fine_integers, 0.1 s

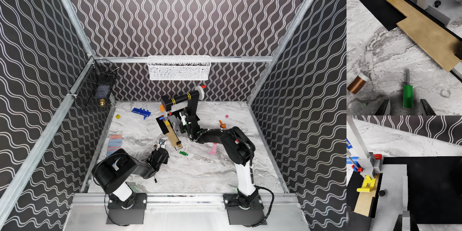R 473 7 76, 77 38 -51, 43 -90 -1, 6. L 283 132 24, 77 -17 -61, -21 -98 0, 36. Camera -125 62 900, 63 0 -78, 0 -100 0
47300,656,7630,-24833,-5552,-14117,594,28300,13248,2396,27257,-2987,13378,3569

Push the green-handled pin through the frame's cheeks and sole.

47364,724,8698,-24564,-5446,-14434,0,28819,12746,1997,27083,-3202,13448,3590
